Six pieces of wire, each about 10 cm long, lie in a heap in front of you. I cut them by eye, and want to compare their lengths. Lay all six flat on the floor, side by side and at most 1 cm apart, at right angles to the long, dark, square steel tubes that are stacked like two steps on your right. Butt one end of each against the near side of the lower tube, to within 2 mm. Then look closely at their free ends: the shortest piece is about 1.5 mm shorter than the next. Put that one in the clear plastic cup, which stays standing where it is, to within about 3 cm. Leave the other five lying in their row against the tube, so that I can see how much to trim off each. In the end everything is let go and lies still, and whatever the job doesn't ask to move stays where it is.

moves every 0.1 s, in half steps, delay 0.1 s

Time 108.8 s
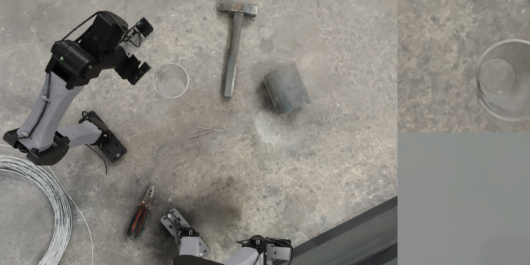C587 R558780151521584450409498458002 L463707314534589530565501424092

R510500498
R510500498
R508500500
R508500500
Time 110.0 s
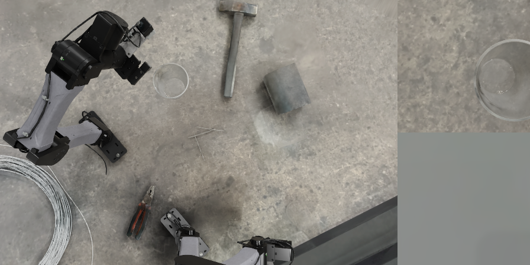C587 R559780151522584451410498457002 L463707314534589530565501424092

R502498500500500500514
R502498500500500500506
hold
hold
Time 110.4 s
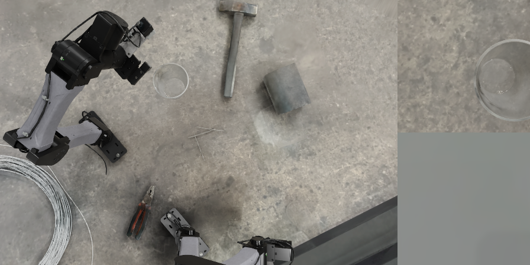C587 R559780151522584451410498457008 L463707314534589530565501424092

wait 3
R499488502
R497476507
R495464512502492500500
R494452518501484498500
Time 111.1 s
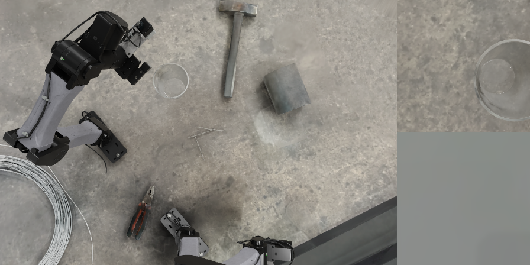C587 R559780151522584451410498457006 L463707314534589530565501424092

R486440534501472498500
R475436549500462502500
R460444567501458506500
R446456576500462510500
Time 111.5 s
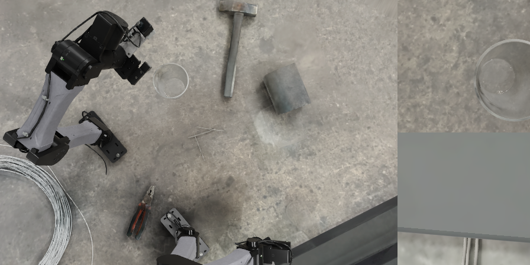C587 R560770155532583454415503447006 L463707314534589530565501424092

R436466577499466513500
R441484555499476515500
R440486549499480513500
R439486554500482508500
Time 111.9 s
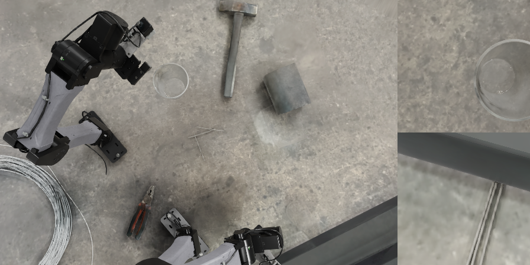C587 R555764167538584461427501432006 L463707314534589530565501424092

R435478571499478506500
R446482548499488504500
R446484542499490504500
R447480545498490500500
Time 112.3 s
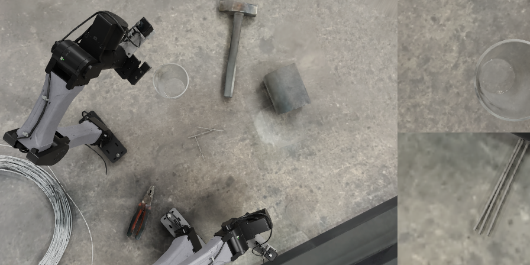C587 R549762177541585468438500422006 L463707314534589530565501424092

R445472562498484499500
R458472541497492497500
R459472534497494495500
R455476537495492495500
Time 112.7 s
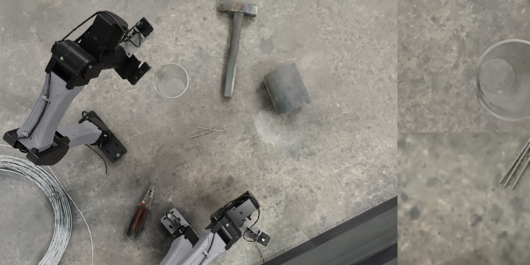C587 R541761189543587474448500414006 L463707314534589530565501424092

R447476554495484495500
R463478534497492495500
R462482530495494497500
R459482534493492497500
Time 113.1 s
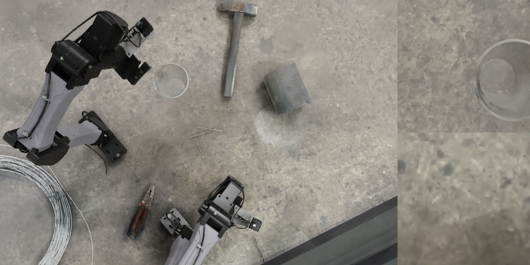C587 R535759199546587480458501409006 L463707314534589530565501424092

R451482553493484497500
R465484533495492495500
R464484529495492495500
R461484534495490495500
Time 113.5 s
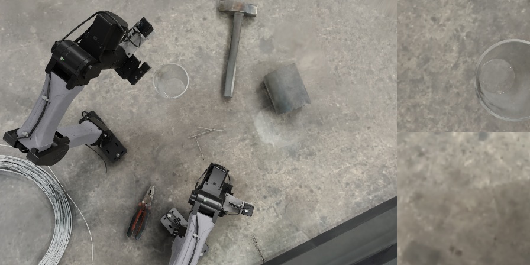C587 R529758208547587485468501405006 L463707314534589530565501424092

R453484552495482495500
R467486535494490493500
R467486533494490493500
R464486537494486493500
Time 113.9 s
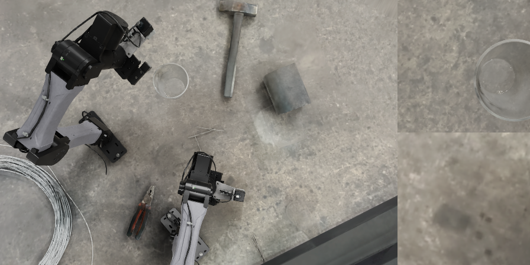C587 R522758218548587490479501402006 L463707314534589530565501424092

R457486551495480495500
R469486534494486493500
R469488534497488495500
R465488541497484495500
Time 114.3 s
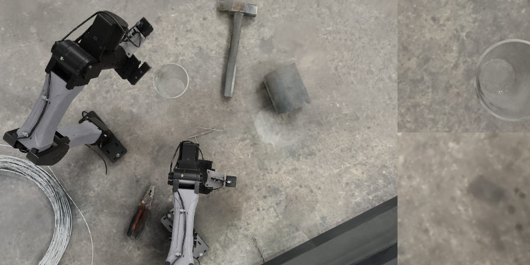C587 R515758227548587495489501401006 L463707314534589530565501424092

R456488558497478495500
R467490541497484495500
R467492543497484495500
R463492550499482494500
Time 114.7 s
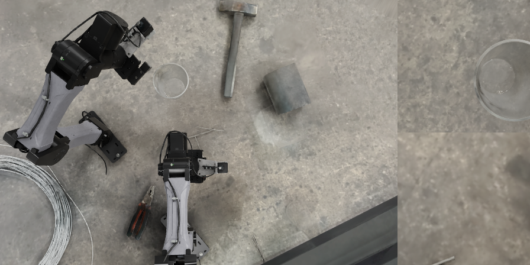C587 R509757236549587500500500400006 L463707314534589530565501424092

R454492566499476494500
R464492548499480494500
R468492549499478496500
R468492547499478496500
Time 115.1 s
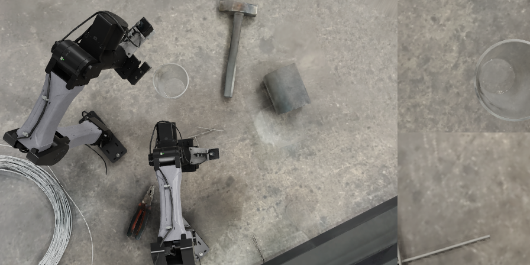C587 R503758245548587504508500400006 L463707314534589530565501424092

R463494554499476496500
R464496548499478496500
R471496536499482496500
R478494528499484496500
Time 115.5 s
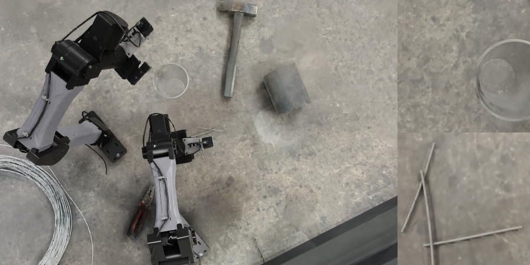C587 R499758253548587509518500402006 L463707314534589530565501424092

R479494524499486496500
R480496521499488496500
R480496519499488496500
R482496519499488496500
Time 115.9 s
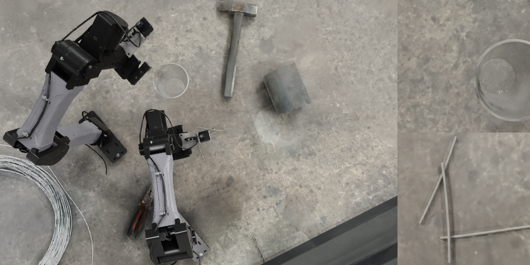C587 R496758256547587511523500403006 L463707314534589530565501424092

R482494519499488496500
R482494519499488496500
R485494514499490496500
R487496507499492496500
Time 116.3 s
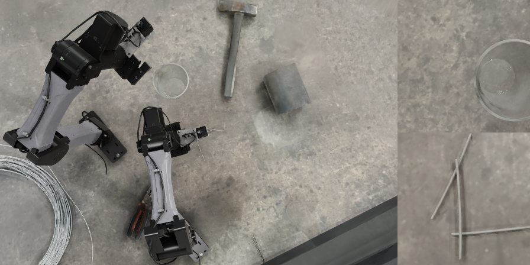C587 R495758259547587513527499404006 L463707314534589530565501424092

R491496504
R490496502
R490496502
R490496502
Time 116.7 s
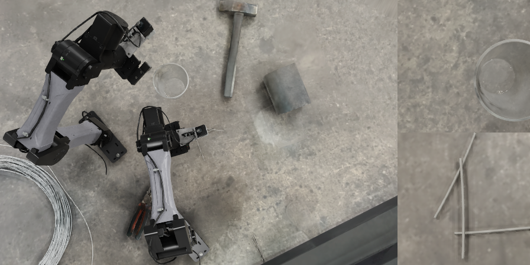C587 R495758259547587513528499404006 L463707314534589530565501424092

R494496501
R500496500
R504496499
R504496499
